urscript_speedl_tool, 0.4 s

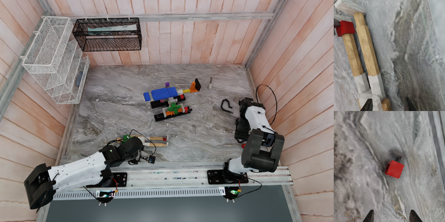R 379 897 336, 15 97 -21, -33 -15 -93, 40. L -136 922 283, 38 83 40, -26 51 -82, 34. Camera 966, -1 87 49, 100 1 0

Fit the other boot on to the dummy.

speedl(in_tool([0.043, 0.007, 0.007, 0.04, -0.01, 0.64]), a=5) # right
rq_move(143) # right
speedl(in_tool([0.000, 0.000, 0.000, 0.00, 0.00, 0.00]), a=5) # left
rq_move(160) # left
